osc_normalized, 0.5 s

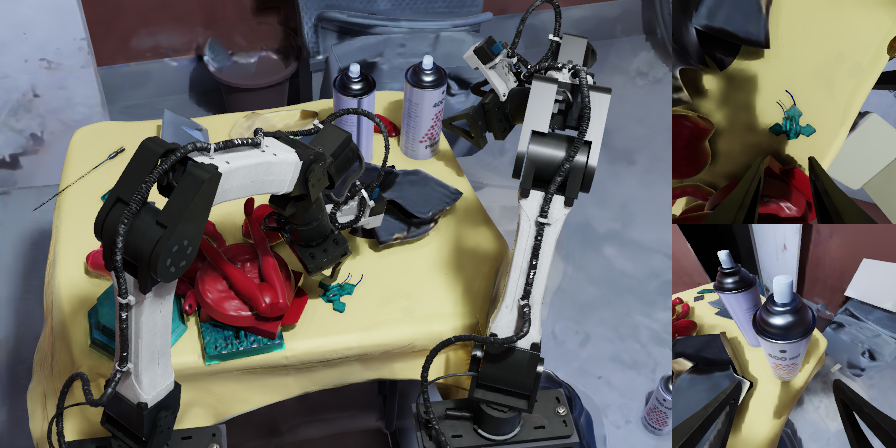R 503 -284 125, 57 70 -44, 77 -64 -2, 94. L 254 -28 66, 6 -17 -98, -92 -39 1, 45. Camera -576 51 1125, 65 -8 -76, -12 -99 0

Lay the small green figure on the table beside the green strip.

[0.000, 0.000, 0.000, 0.000, 0.000, 0.000, -1.00, -0.013, -0.011, -0.026, 0.007, 0.005, -0.015, 0.05]
